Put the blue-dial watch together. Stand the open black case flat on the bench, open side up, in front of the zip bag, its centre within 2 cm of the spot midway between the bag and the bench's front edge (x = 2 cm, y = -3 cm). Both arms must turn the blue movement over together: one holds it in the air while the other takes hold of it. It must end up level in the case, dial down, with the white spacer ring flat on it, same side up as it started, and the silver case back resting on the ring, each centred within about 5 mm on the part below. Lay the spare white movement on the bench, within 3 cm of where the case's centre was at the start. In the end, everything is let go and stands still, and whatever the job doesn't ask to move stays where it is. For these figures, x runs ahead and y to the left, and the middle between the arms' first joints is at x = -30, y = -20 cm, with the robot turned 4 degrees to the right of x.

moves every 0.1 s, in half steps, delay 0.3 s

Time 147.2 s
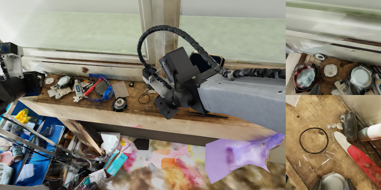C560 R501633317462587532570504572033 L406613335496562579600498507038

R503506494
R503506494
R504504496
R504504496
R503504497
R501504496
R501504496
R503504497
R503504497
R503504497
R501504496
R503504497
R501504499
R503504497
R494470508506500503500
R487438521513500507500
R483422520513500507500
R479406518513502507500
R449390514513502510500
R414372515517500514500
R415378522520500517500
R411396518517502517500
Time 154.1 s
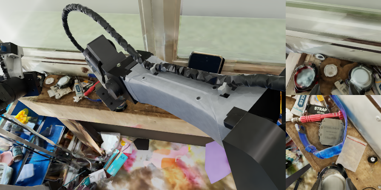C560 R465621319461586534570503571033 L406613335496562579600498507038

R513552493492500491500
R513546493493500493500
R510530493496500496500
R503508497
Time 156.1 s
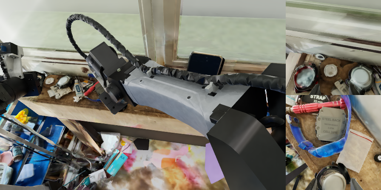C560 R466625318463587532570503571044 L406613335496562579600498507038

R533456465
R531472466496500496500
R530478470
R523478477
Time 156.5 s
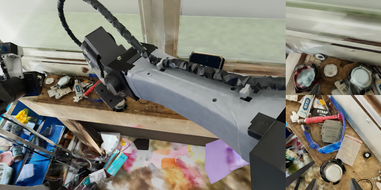C560 R467614317461585535570503571044 L406613335496562579600498507038

R518478482
R516478484499500499500
R517482483
R517486480497500497500
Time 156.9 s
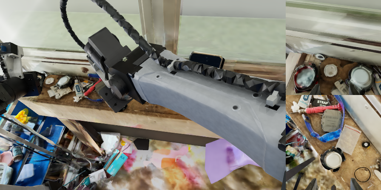C560 R470613313463587533570503571044 L406613335496562579600498507038

R517486480
R513482487
R510482490
R507480493
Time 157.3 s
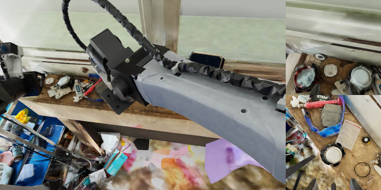C560 R472613312464588531570503571044 L406613335496562579600498507038

R507482493
R507480493
R506480494
R504482496
R503490497
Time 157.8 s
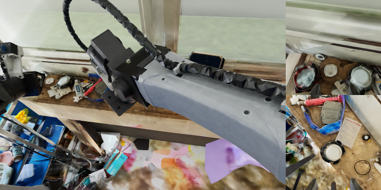C560 R473614311465588531570503571044 L406613335496562579600498507038

hold
hold
hold
hold
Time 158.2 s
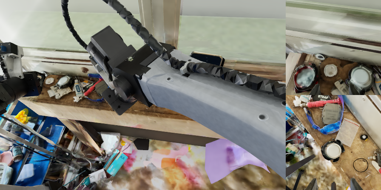C560 R473611310464588532570503571044 L406613335496562579600498507038

hold
hold
hold
hold
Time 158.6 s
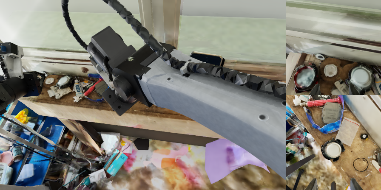C560 R473611310464588531570503571044 L406613335496562579600498507038

hold
hold
hold
hold
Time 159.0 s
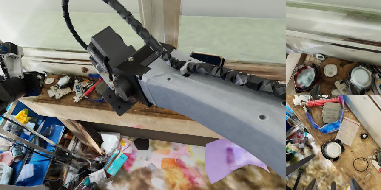C560 R473611310464588531570503571044 L406613335496562579600498507038

hold
hold
hold
hold
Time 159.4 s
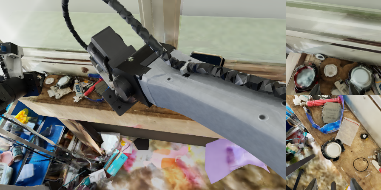C560 R473611310464588531570503571044 L406613335496562579600498507038

done
